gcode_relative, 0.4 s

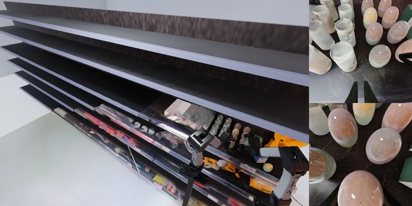R 391 -39 47, 65 29 -70, 40 -92 0, 52. L 332 108 98, 79 -14 -59, -17 -99 1, 12. Camera -677 205 1094, 71 39 -59, 48 -88 0

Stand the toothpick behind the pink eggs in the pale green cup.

T1 G91 G1 X0.3 Y0.3 Z-0.1 A0.0 B-0.2 C0.2 S69.3
T2 G91 G1 X-0.1 Y-0.4 Z-0.3 A0.1 B0.1 C0.1 S10.2
